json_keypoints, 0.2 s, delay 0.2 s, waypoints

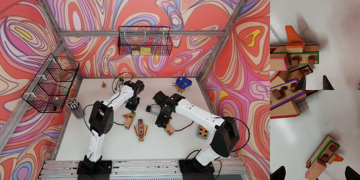R 245 -107 133, 8 8 -99, 92 -40 5, 91. L 344 73 105, 1 -2 -100, 91 -42 2, 27. Camera -116 69 891, 63 -1 -78, -1 -100 0
{"right": {"points": [235.5, -116.2, 251.8, 194.7, -85.0, 130.0, 296.2, -129.1, 135.1]}, "left": {"points": [342.9, 75.8, 224.8, 365.6, 63.5, 105.2, 322.8, 83.0, 104.4]}}

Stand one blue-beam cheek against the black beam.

{"right": {"points": [235.2, -116.9, 251.2, 195.8, -84.7, 129.2, 297.0, -129.8, 135.1]}, "left": {"points": [339.6, 76.3, 222.1, 360.3, 66.8, 102.0, 318.1, 86.1, 102.2]}}
